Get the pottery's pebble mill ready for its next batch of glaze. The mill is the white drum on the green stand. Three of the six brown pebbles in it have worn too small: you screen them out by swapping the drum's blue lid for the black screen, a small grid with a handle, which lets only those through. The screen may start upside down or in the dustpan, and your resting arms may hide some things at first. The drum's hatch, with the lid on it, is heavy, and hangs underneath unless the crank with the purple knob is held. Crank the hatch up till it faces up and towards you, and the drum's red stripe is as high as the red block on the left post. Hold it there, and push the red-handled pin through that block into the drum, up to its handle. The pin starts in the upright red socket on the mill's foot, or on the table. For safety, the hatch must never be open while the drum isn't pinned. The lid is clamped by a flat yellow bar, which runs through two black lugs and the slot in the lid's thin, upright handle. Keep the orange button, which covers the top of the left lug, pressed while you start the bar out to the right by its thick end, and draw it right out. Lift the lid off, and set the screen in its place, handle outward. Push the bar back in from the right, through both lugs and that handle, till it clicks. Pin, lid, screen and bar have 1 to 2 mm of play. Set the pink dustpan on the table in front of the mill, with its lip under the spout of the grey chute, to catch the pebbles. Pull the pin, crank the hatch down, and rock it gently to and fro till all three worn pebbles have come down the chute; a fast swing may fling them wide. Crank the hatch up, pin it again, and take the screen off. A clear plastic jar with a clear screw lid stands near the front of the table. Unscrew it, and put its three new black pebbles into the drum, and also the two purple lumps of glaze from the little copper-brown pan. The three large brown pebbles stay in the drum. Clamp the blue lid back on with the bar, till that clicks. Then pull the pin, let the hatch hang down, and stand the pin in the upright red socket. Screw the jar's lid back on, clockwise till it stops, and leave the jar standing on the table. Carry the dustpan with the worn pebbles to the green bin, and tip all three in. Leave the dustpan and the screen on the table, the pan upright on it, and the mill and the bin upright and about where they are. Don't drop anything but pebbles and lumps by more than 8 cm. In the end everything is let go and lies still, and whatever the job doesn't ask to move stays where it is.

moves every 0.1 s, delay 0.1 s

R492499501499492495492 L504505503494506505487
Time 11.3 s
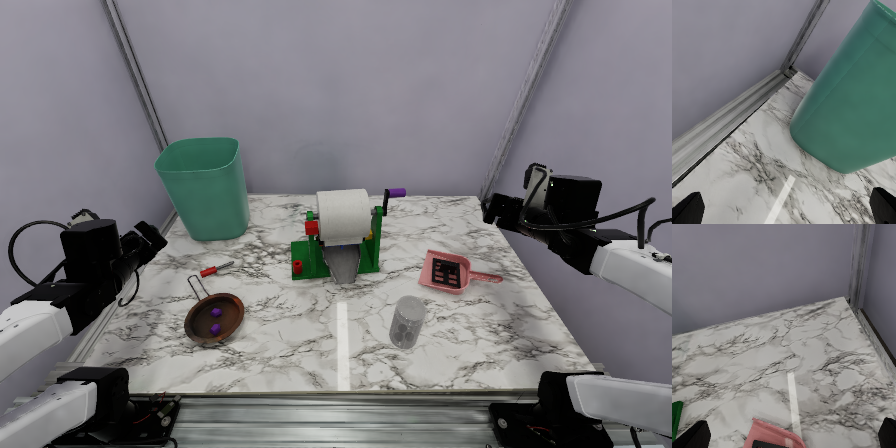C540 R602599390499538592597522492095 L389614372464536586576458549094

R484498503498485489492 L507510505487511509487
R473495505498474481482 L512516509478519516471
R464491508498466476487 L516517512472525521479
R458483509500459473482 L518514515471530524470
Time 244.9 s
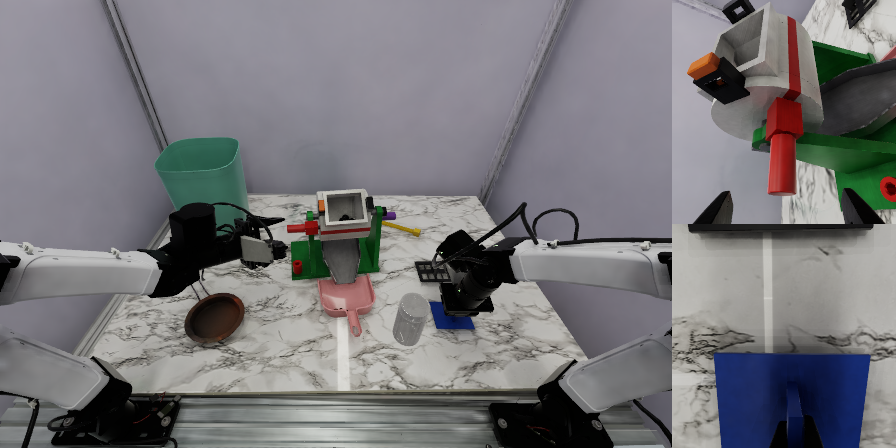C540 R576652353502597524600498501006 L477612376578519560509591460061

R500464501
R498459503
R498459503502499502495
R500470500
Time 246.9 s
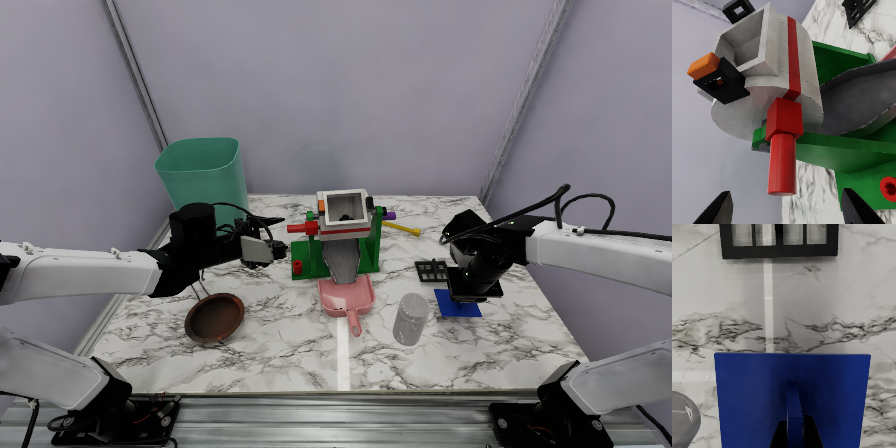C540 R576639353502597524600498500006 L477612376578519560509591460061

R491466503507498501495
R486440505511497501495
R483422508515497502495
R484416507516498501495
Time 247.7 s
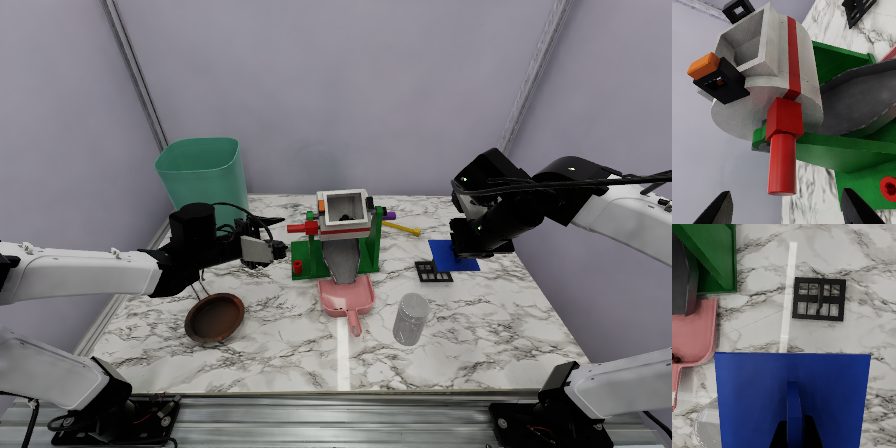C540 R565600357490588547599506511006 L477612376578519560509591460061

R458450517515502497495
R441474523515502497495
R431489528516503498495
R426497532518504500495
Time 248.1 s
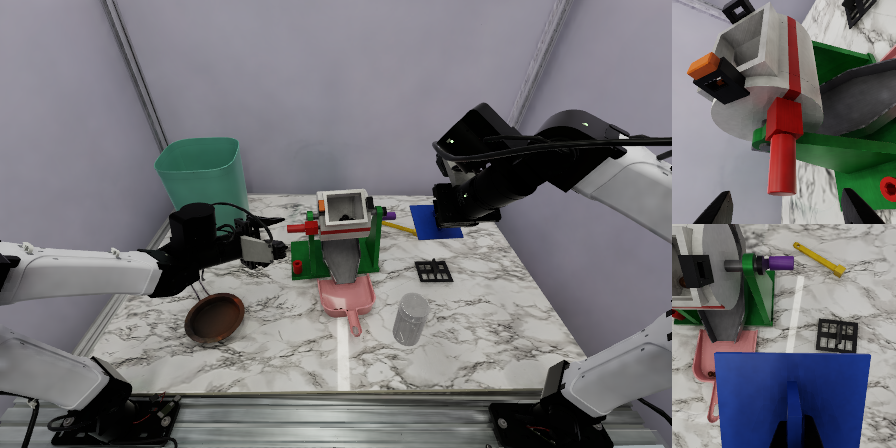C540 R550584359487580558599504517006 L477612376578519560509591460061

R420495535520504504495
R419490537522504507495
R419487536522504508495
R434490536520504508495
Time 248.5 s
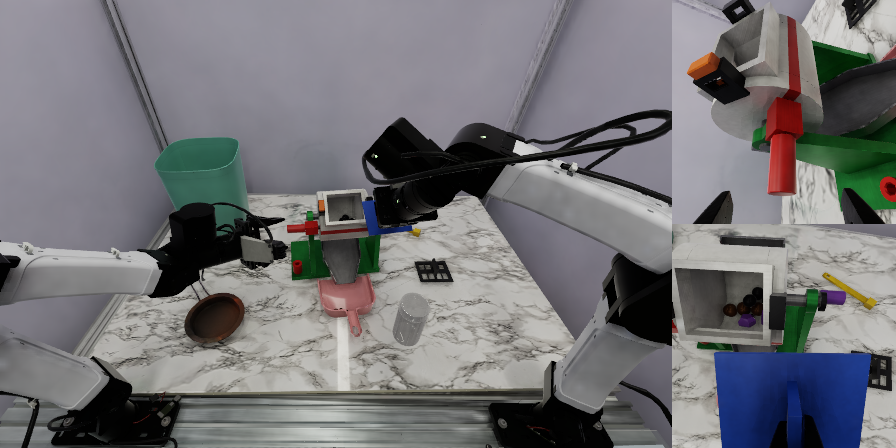C540 R527586366487573567598499520006 L477612376578519560509591460061

R447494535516504507495
R469500531512504505495
R480500528510504504495
R489498521508503503495
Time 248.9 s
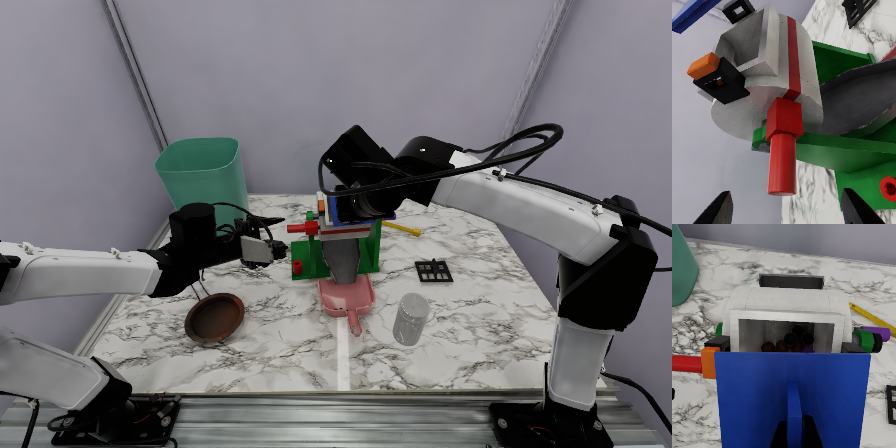C540 R512588373484565574598502520006 L477612376578519560509591460061

R493497516507504503495
R496499513506504501495
R497501511505504500495
R497502511504503500495
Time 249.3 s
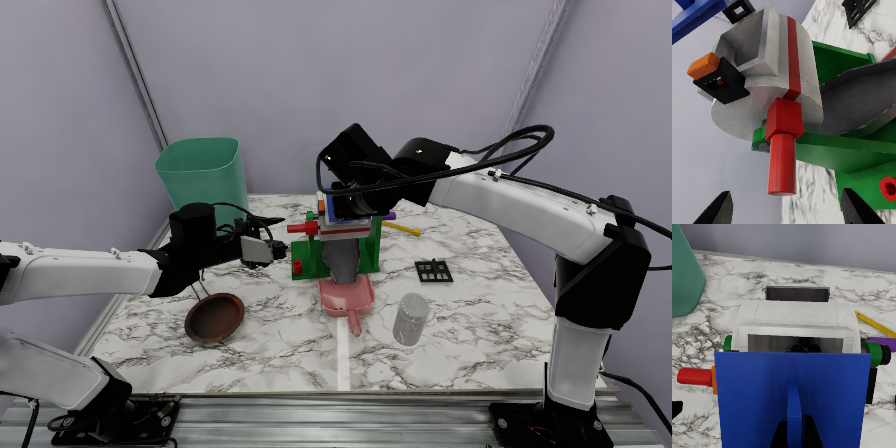C540 R510586375482563576598504520006 L477612376578519560509591460061

R497502510504503500495
R497502509504503500495
R498502506503502500495
R500501503
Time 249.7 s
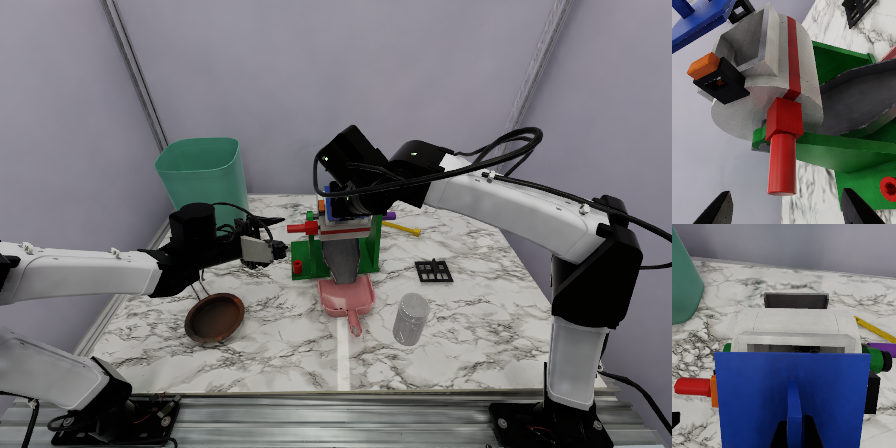C540 R509587377483560578598504518006 L477612376578519560509591460061

hold
R501502500
R502502499
R501501499
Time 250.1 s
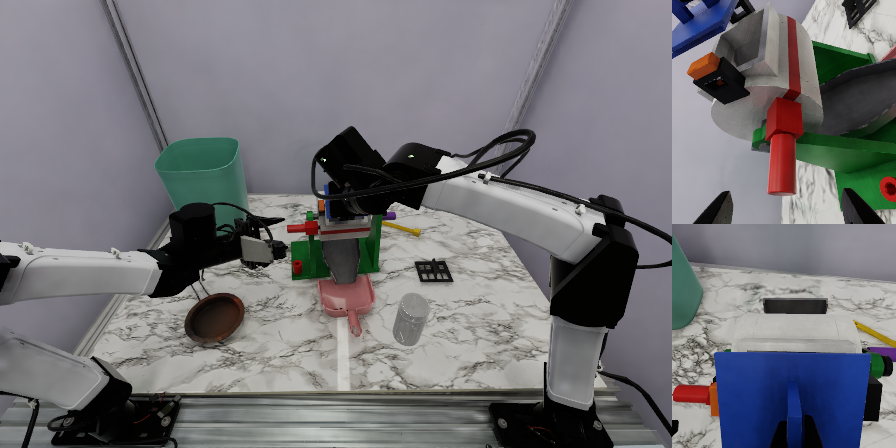C540 R509587378484559579598503517006 L477612376578519560509591460061

R501501499
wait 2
R501502501
R501504503499500501495
R500506505
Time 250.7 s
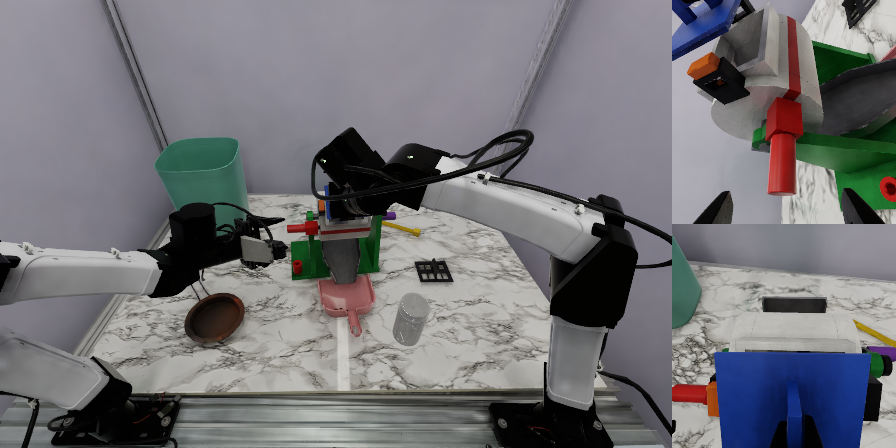C540 R509588378485560579598503517006 L477612376578519560509591460061

R498506507
R496507507
R495509506
R494506504
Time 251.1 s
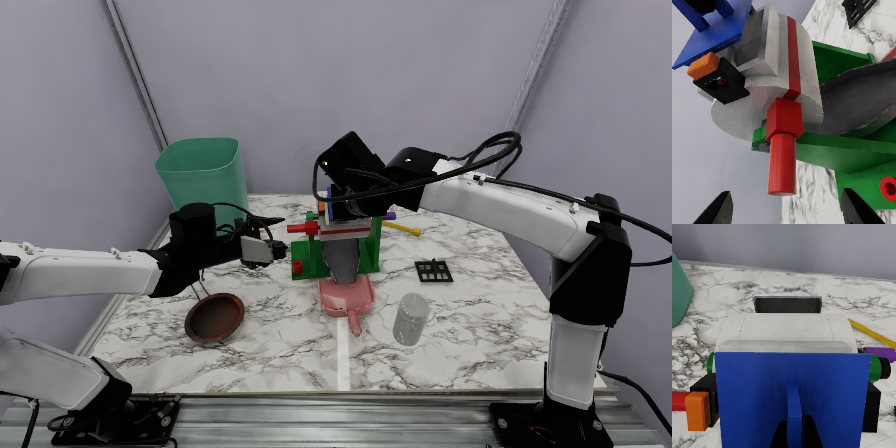C540 R511590380486560579599502516006 L477612376578519560509591460061

R494505503
R494505503
R494505503
R495505503
R495505503
R495505503
R495505502
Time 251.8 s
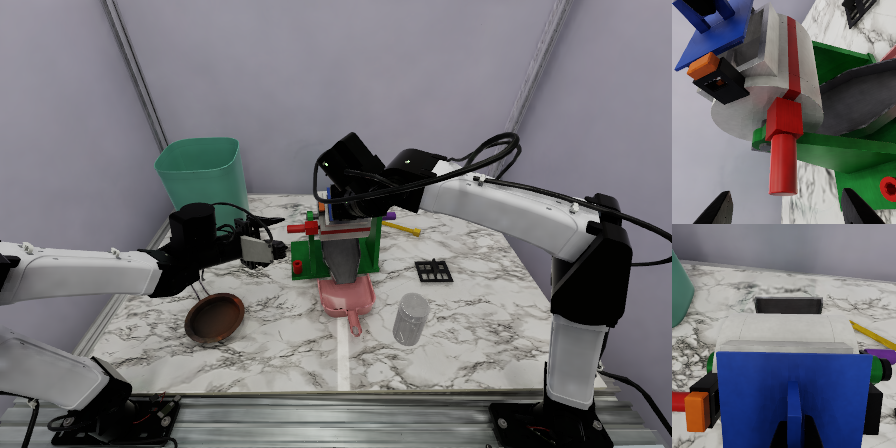C540 R510590380486559579599502516006 L477612376578519560509591460061

R497500500499499502495
R498495498500500502495
R497495497500499503495
R496494497499498504495
R496496497499498504495
R495497497498497504495
R495498497498498504495
R495497497498498504495
R495497497498498504495
R495497497498498504495
R495497497499498504495
R495497498498498504495
R496497498499498504495
R496497498499498504495
R496497498499498504495
R500497499
R503496499
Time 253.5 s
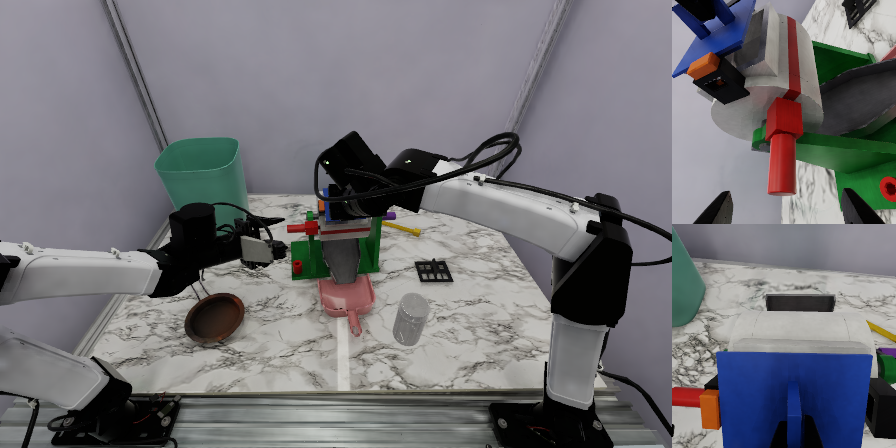C540 R508590380481560577598506519006 L477612376578519560509591460061

R504496499
R504495498
R503495499
R503494499
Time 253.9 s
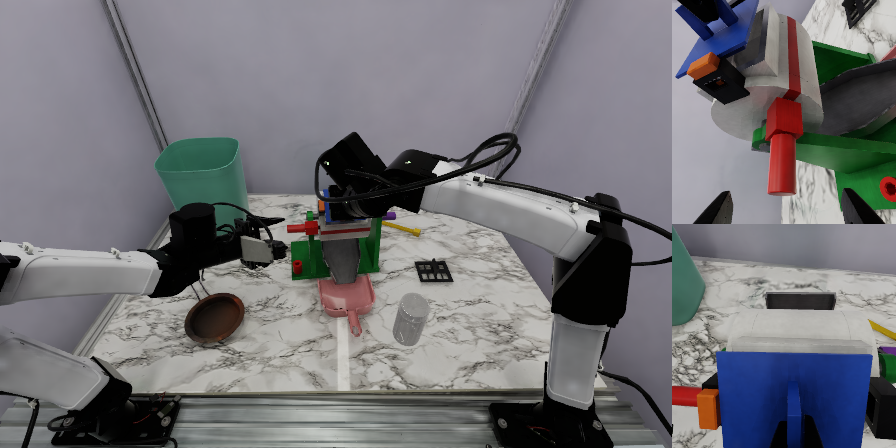C540 R509591380481561577598506519006 L477612376578519560509591460061

R503495500
R502497500
R502499500
hold
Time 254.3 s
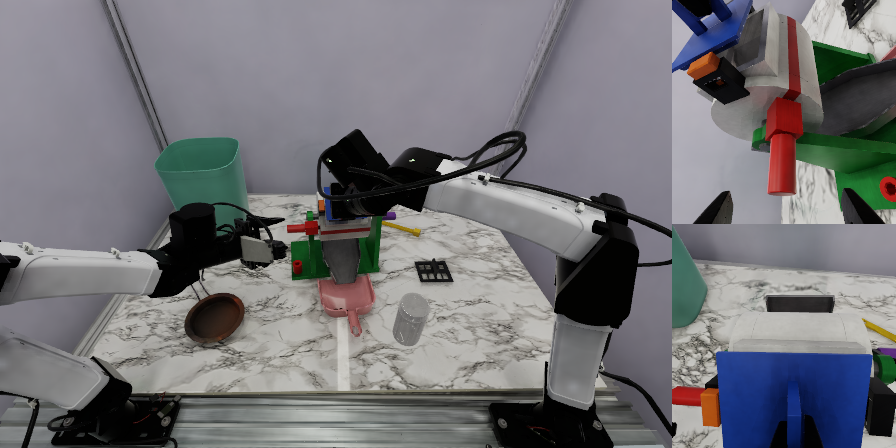C540 R509589380480560577598507519006 L477612376578519560509591460061

R502500501
hold
hold
hold
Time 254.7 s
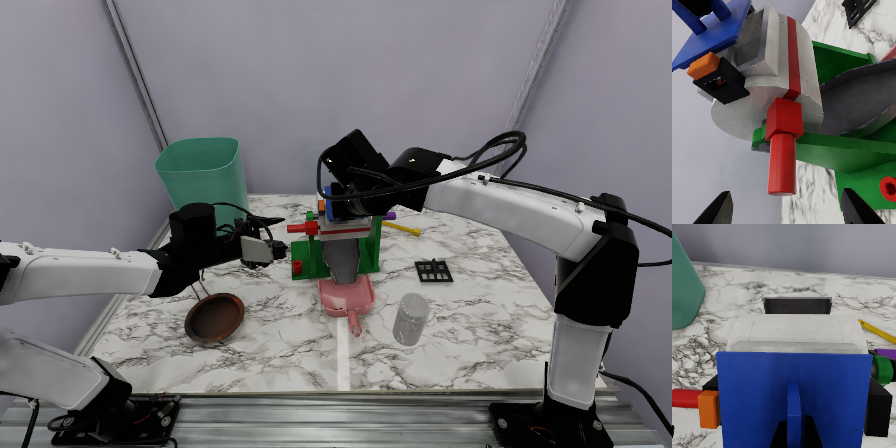C540 R509589380481560578598506519006 L477612376578519560509591460061

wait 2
R499502500
R498503501500501499495
R498504502
R498506503
R497508504
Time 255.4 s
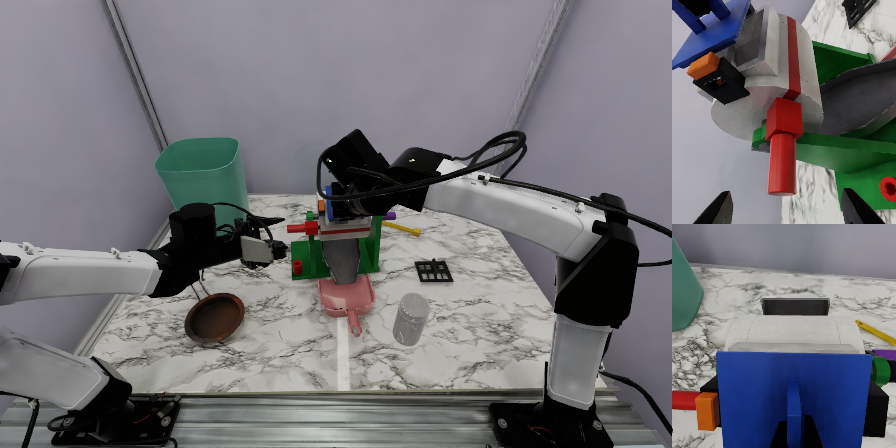C540 R510589380482559579598506518006 L477612376578519560509591460061

R497510505
R497510505
R496510504
R495510503
R495509503
R496509503
R496510503
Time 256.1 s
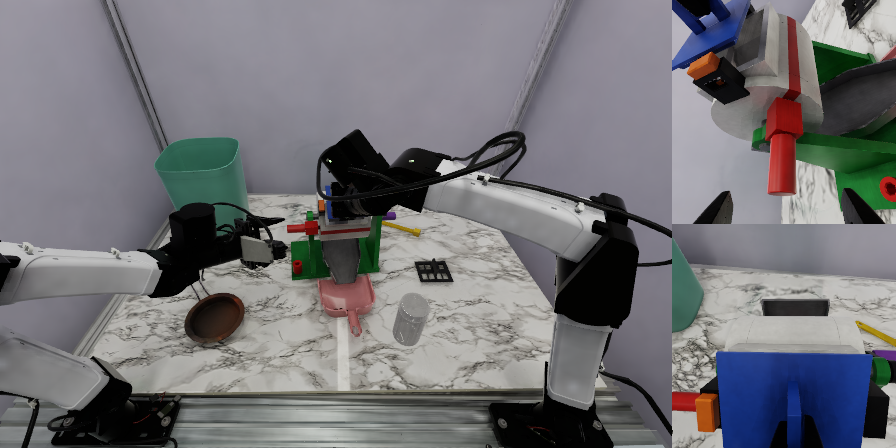C540 R510589380482559579598506518006 L477612376578519560509591460061

R496510503
R497509502
R498507502
R499504501
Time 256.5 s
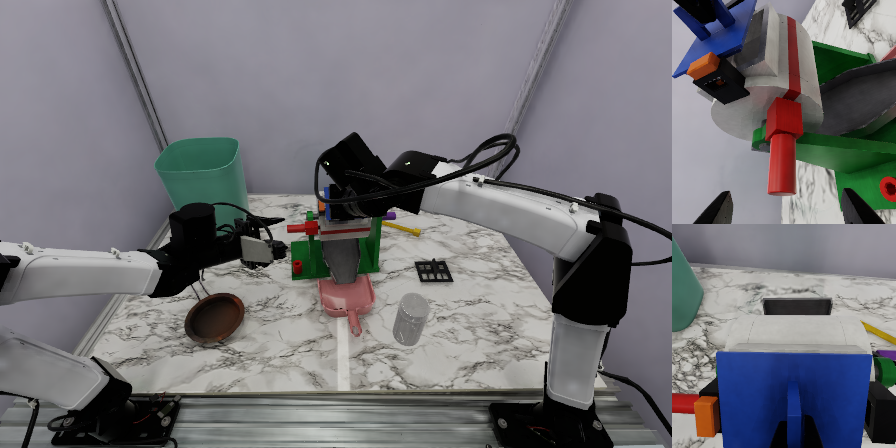C540 R509591381482559579598506518006 L477612376578519560509591460061

hold
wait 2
R501500501
R502501503
R501503504
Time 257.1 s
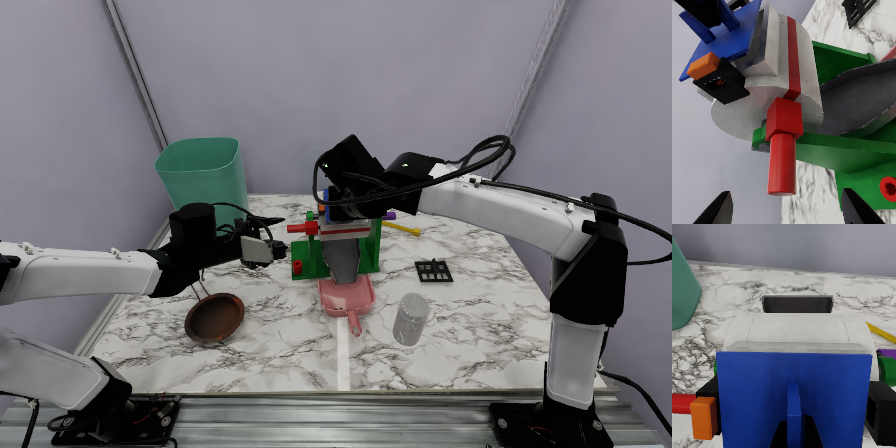C540 R509591381483559579598505518006 L477612376578519560509591460061

R500505504
R499504502
R498503501
R499506497498498498495
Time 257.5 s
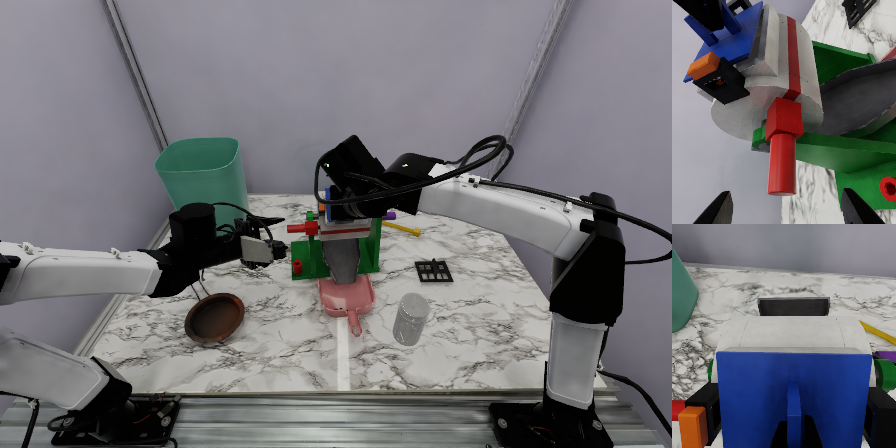C540 R509592382483559579598506517006 L477612376578519560509591460061

R501509495497497496495
R502513492496497495495
R503515490495497494495
R504515491495497494495
R504515490495497494495
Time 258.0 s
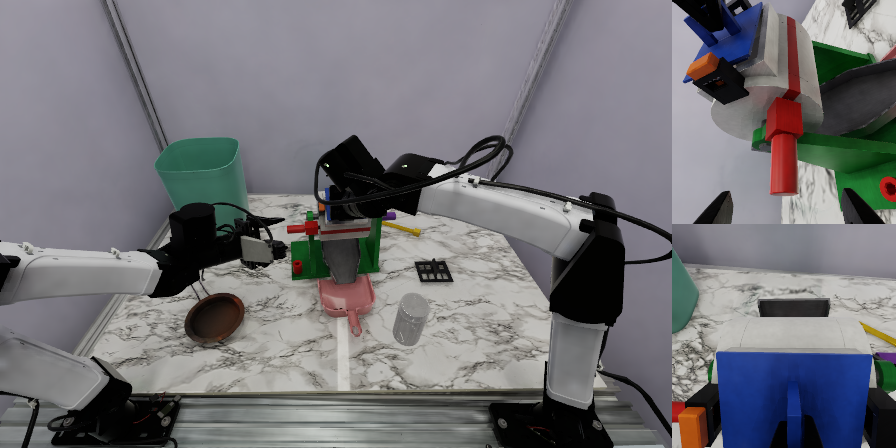C540 R509592382483559579598506517006 L477612376578519560509591460061

R508512493496499494495
R511509496498501494495
R511509495497501494495
R511509495497500494495
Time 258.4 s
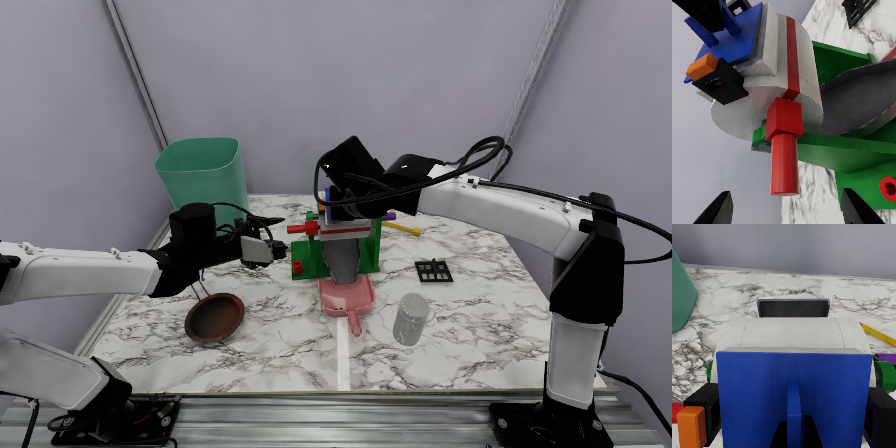C540 R509592383484559579598505516006 L477612376578519560509591460061

R509513495494501492495
R507517496491502490495
R504514497492502492495
R501512498493501494495
R502512496494500497495
R502512495494500497495
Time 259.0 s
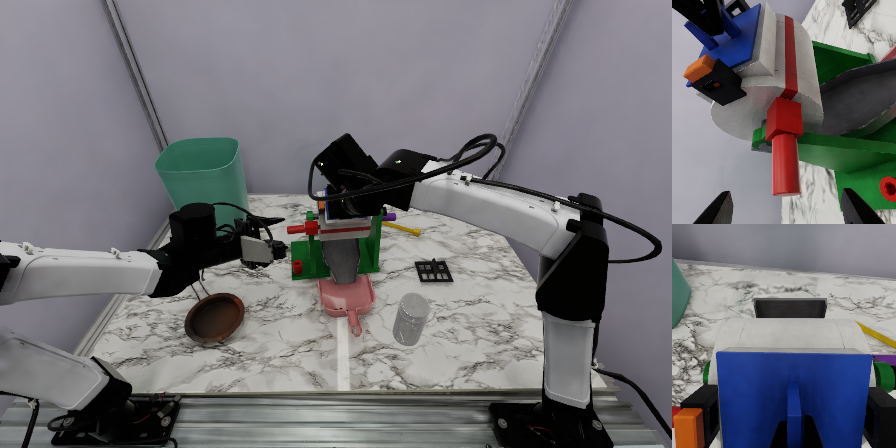C540 R509592383487560579599502515006 L477612376578519560509591460061

R502512495495500497495
R502512495495500497495
R502512496495500497495
R502512496495500497495
R502511495495499497495
R502511496495499497495
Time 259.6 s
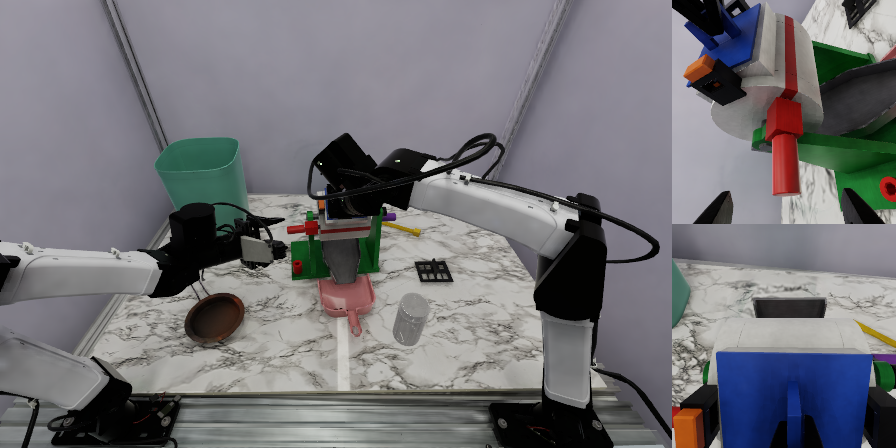C540 R509592383487561578599502514006 L477612376578519560509591460061

R502511496495499497495
R501510497496499498495
R501509497497499498495
R501509498497499498495
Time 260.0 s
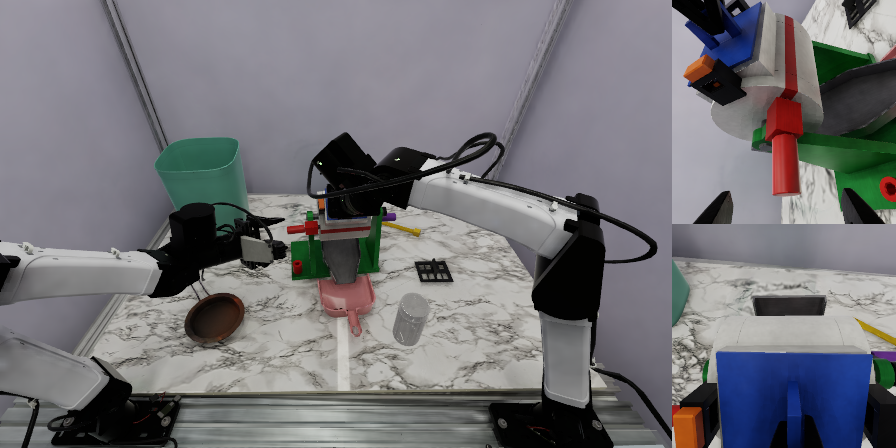C540 R509592383487562578599502514006 L477612376578519560509591460061

R500507495499498498495
R499501494502498499495
R498499491504497500495
R497498489504496500495
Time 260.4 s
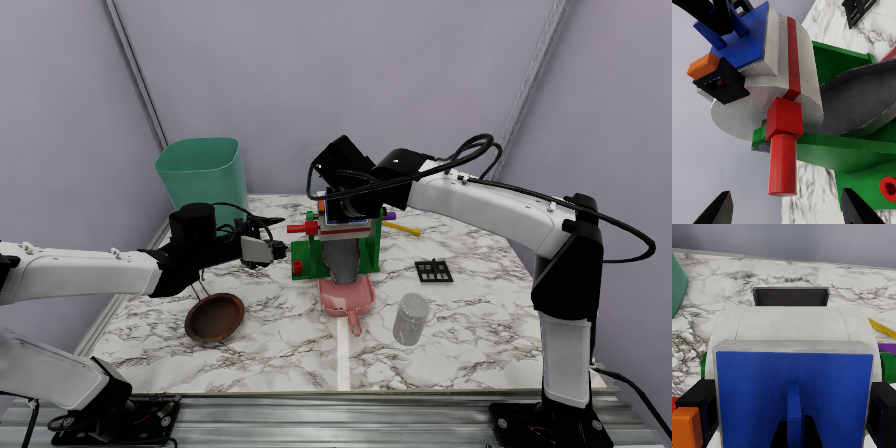C540 R509594382487563576599502515006 L477612376578519560509591460061

R498498491504497500495
R498498492502497499495
R499499495500497499495
R500500498497498498495
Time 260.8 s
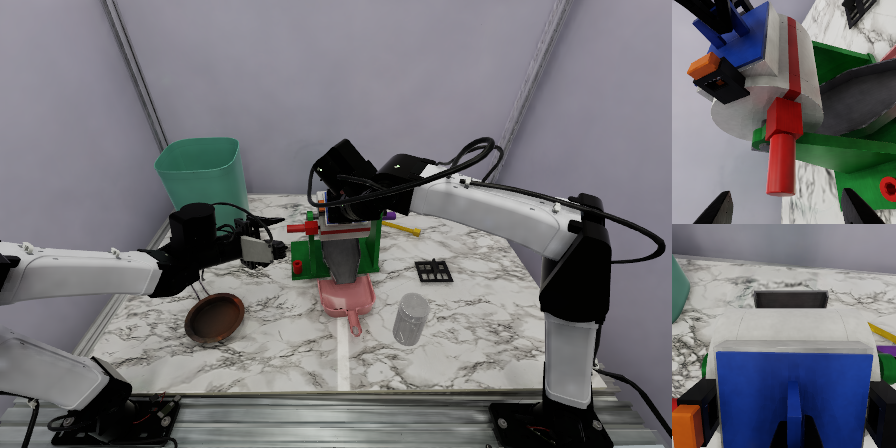C540 R509594382487561578599502515006 L477612376578519560509591460061

R500502500496498498495
R500501502495499498495
R500502500496499499495
hold
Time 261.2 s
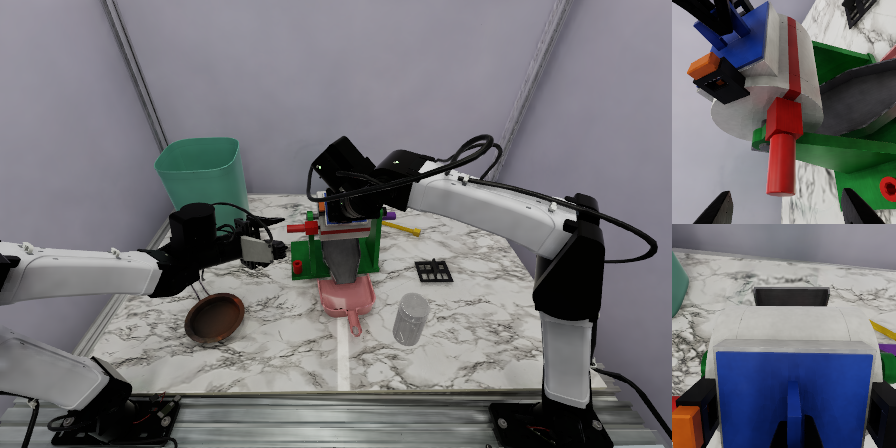C540 R509594382487564576599501515006 L477612376578519560509591460061

R500502499
hold
R499495501501500501495
R498488502503500503495
R498488502503500503495
R499490501503500503495
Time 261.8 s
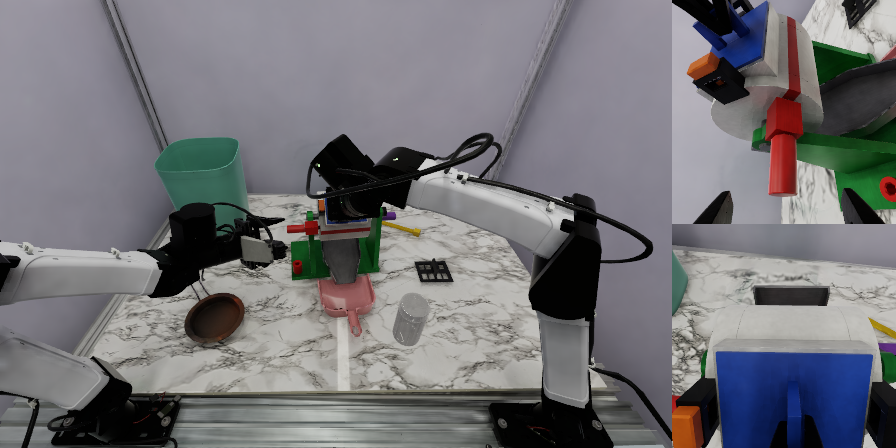C540 R509594382487564576599501515006 L477612376578519560509591460061

R498490501503500503514
R498490501503500503512
R498490501503500503511
R498487503504500503500
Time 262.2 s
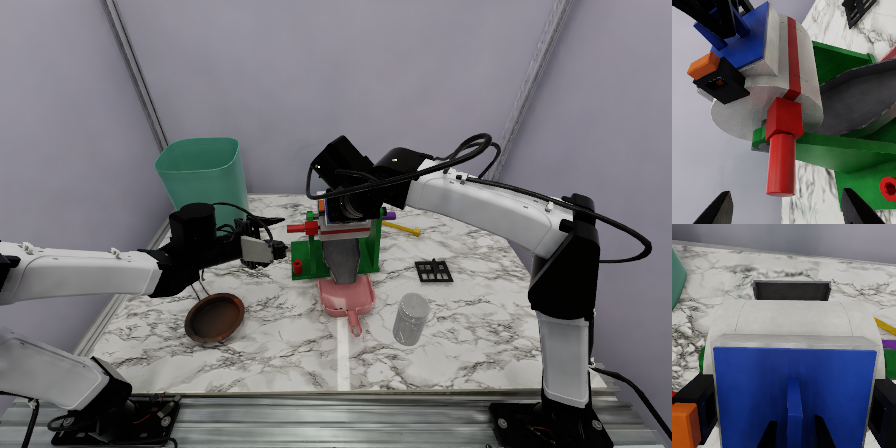C540 R509595382488566574599501516017 L477612376578519560509591460061

R498485503505500504500
R498485503505501504500
R499486503504500503518
R500487502504501503518
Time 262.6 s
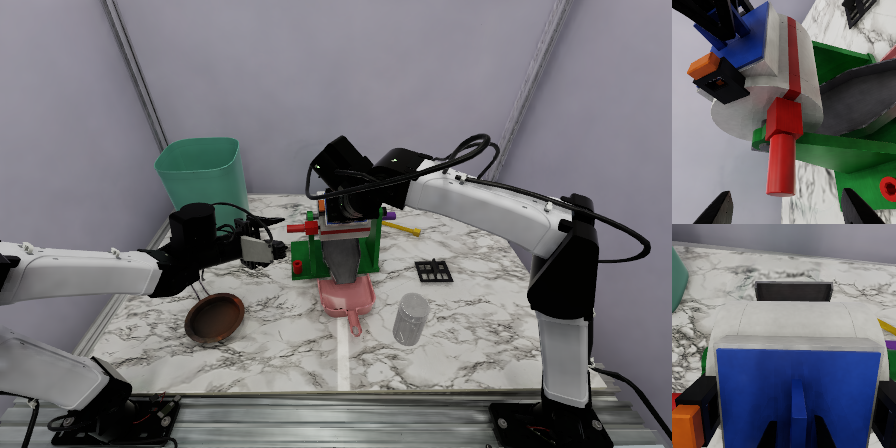C540 R508595382487565575599502516020 L477612376578519560509591460061

R501489501503501502511
R502490501503501501500
R503491500
R503492499
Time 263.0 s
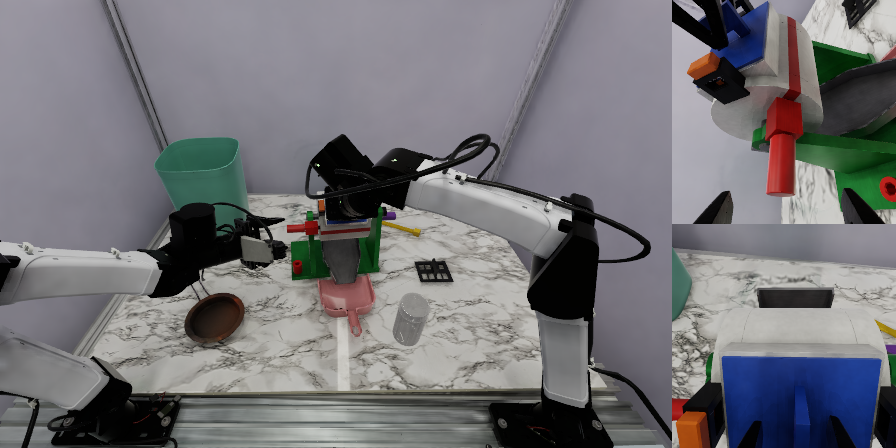C540 R508594383486564576599503515034 L477612376578519560509591460061

R502493499501500501518
R501494499501499501518
R500496499500499500512
hold
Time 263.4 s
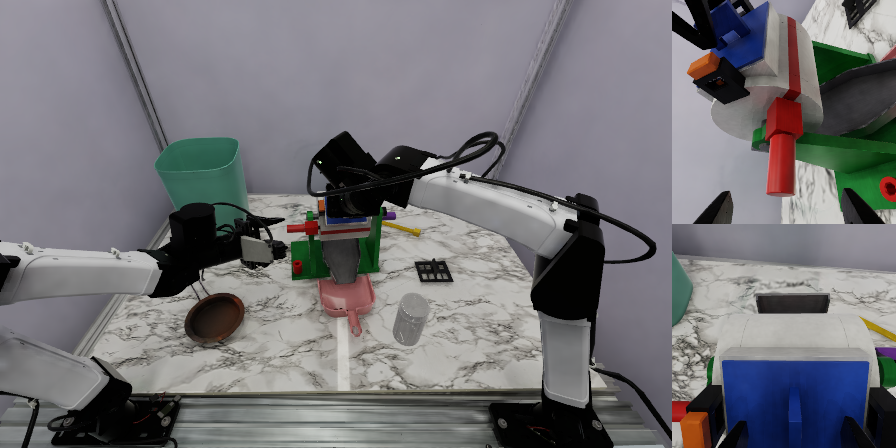C540 R508592383486562577599504515051 L477612376578519560509591460061

R499503499
R499503500
R499503500
R500503500
R500498494498500498500
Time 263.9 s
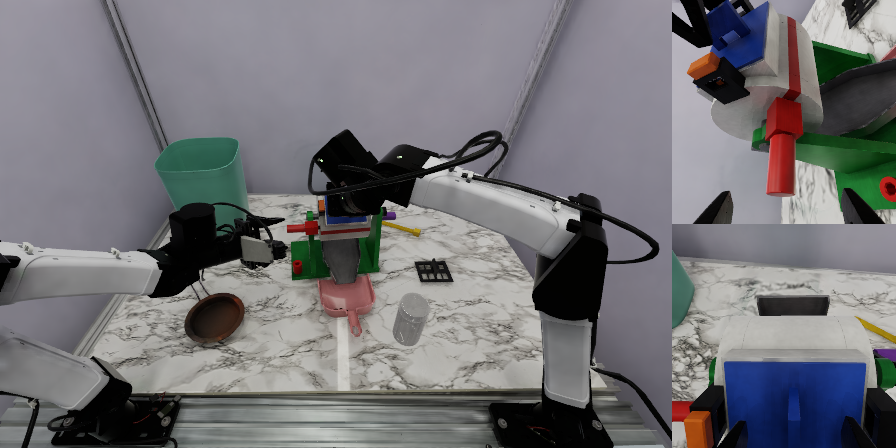C540 R508591383486562577599504515052 L477612376578519560509591460061

R501493488497500497500
R506486480496500497500
R509487473495499496500
R534498477490495491500
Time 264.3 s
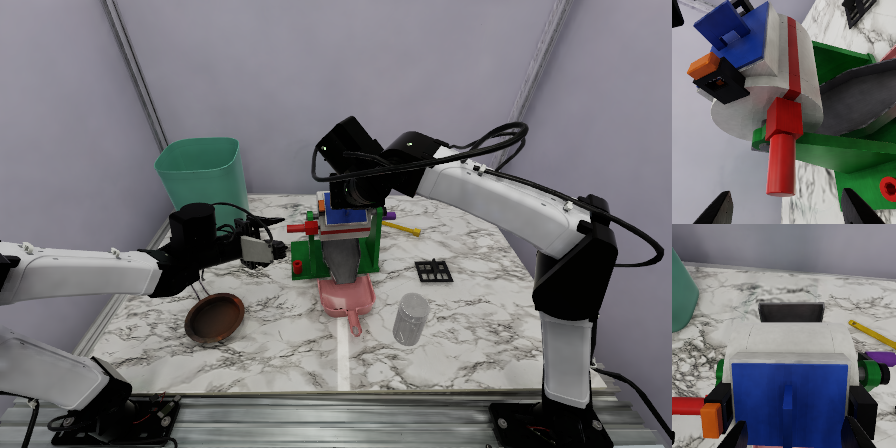C540 R510585380485562577599504516052 L477612376578519560509591460061

R558500486487491489500
R580498494484486489500
R591496499484483489500
R586502500483479491500
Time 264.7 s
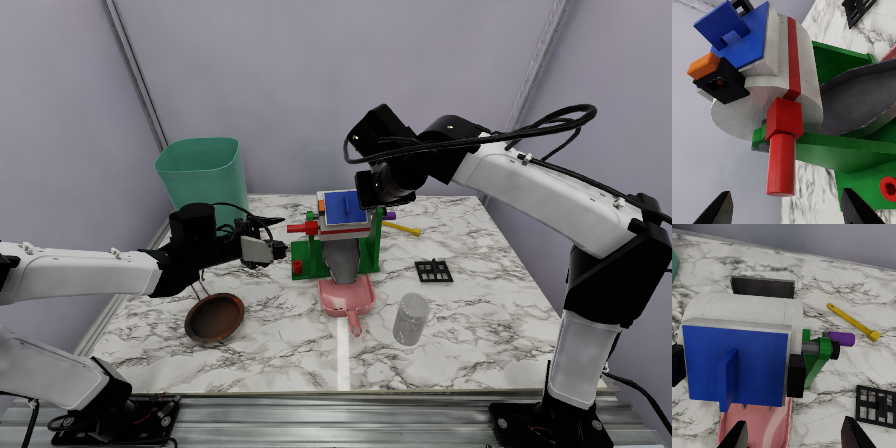C540 R527582378487570570598496521052 L477612376578519560509591460061

R576513497482474491500
R560535507482470493500
R548552516484467496500
R529568526487466500500
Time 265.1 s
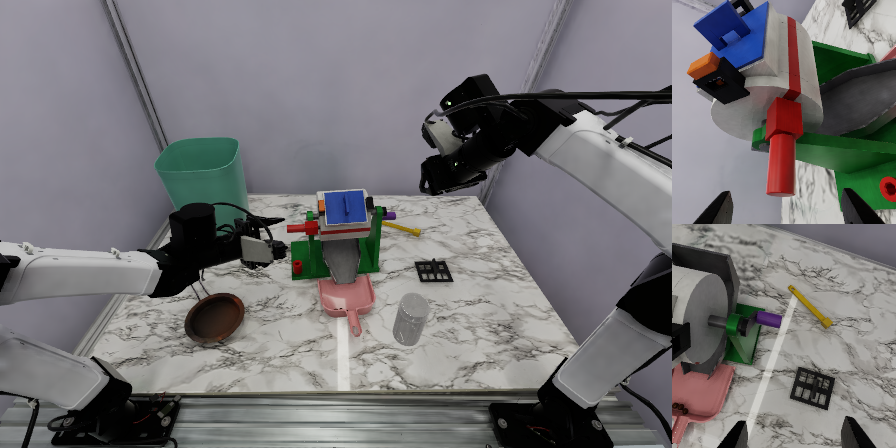C540 R557582383484579559594493535052 L477612376578519560509591460061

R512571536491465505500
R500568544497466509500
R496570551499467511500
R498574553502469512500
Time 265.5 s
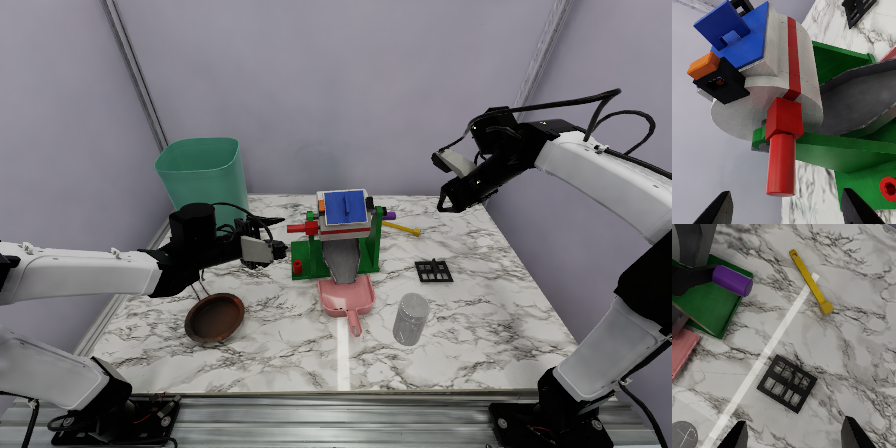C540 R569602393473585545583497556052 L477612376578519560509591460061

R502573553505471514500
R503571551509473516500
R503568551513474517500
R502564547514476517500
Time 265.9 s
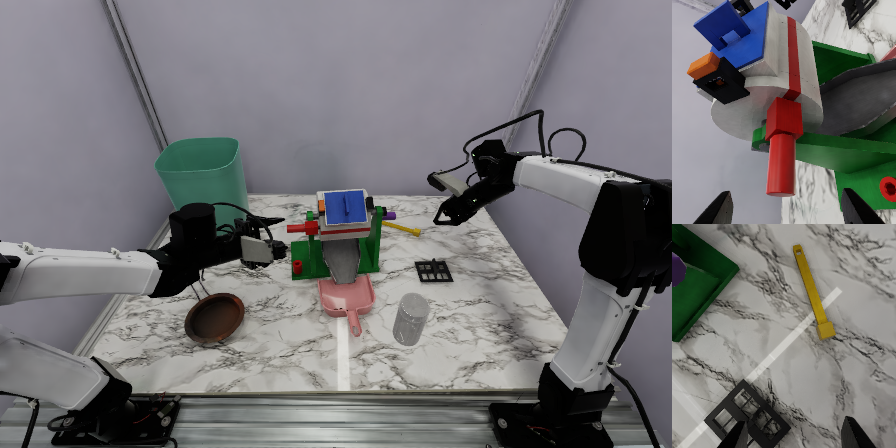C540 R575624409458582538569501572052 L477612376578519560509591460061

R502559544514477517500
R499547534512480516500
R497533528511483514500
R492512519510487512500
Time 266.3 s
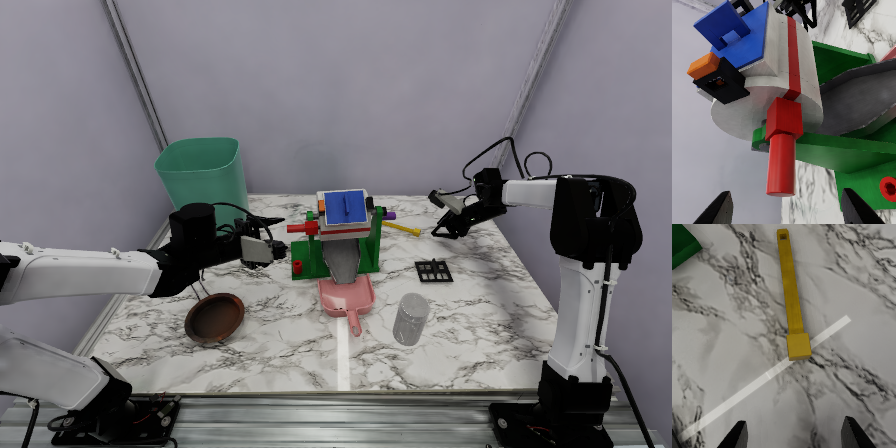C540 R580644421445575537557502582052 L477612376578519560509591460061

R489498511508490510500
R488496504504493509500
R490499501502495508500
R491501499500496508500
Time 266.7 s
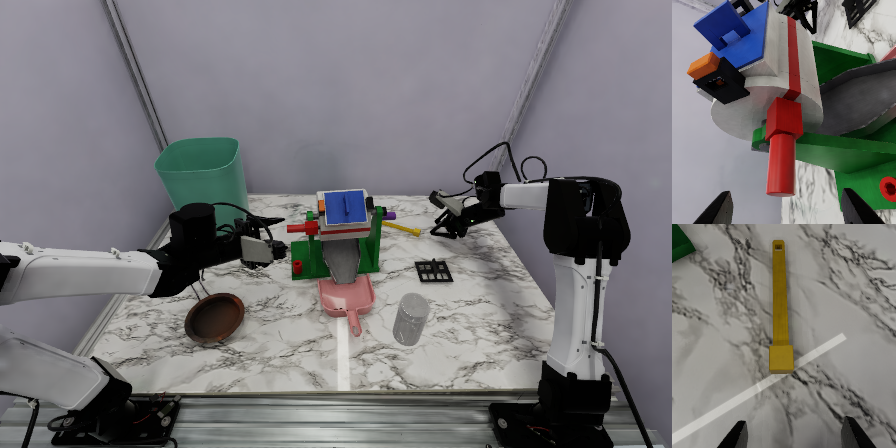C540 R580645425440570538551497586052 L477612376578519560509591460061

R491503498499496507500
R493504498498497507500
R495504498498498505500
R497501498499499503500
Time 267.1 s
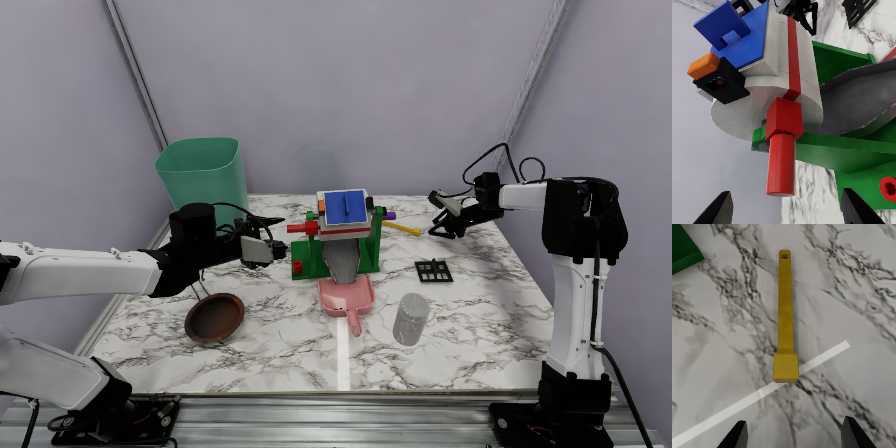C540 R578646425436567537549499587052 L477612376578519560509591460061

R499498499
R500498500
hold
hold
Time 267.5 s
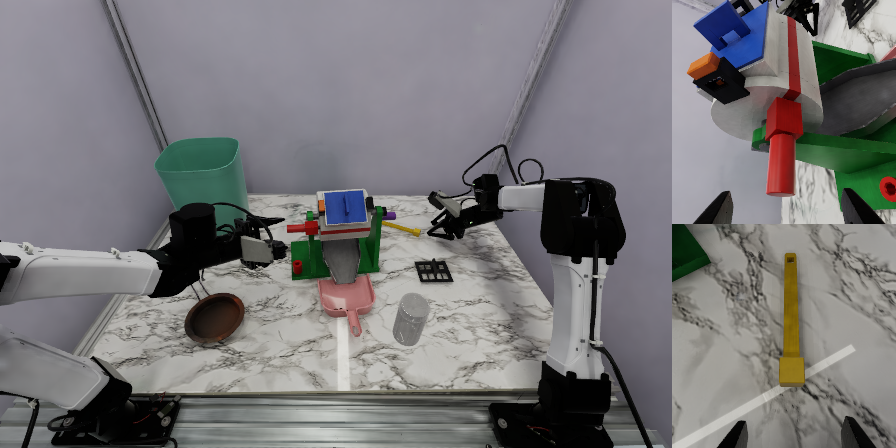C540 R578646425434566536548501588052 L477612376578519560509591460061

hold
R497504503501501500500
R493510506
R490514507501502501500
R488520506
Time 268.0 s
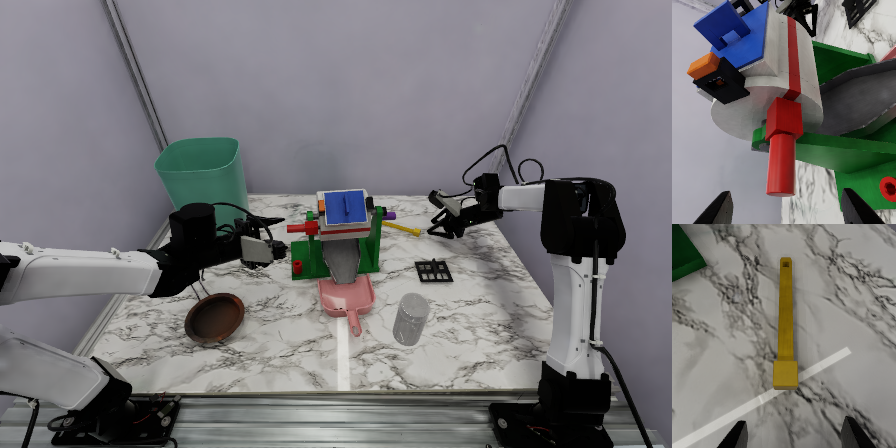C540 R578645426434565538548498588052 L477612376578519560509591460061

R486523504498502501500
R483523502
R482522501497501500500
R483521500496501499500
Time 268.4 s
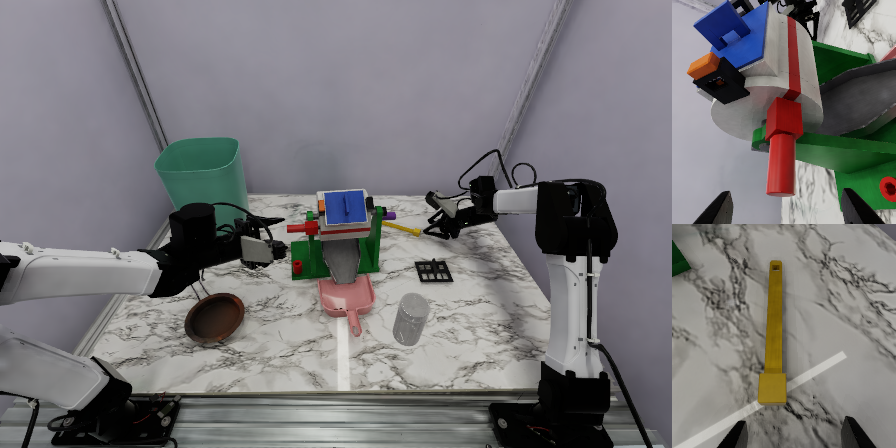C540 R576648429433563540549496587052 L477612376578519560509591460061

R485520501496501499500
R487520501496502499500
R490516502497502498500
R493511502498502498500
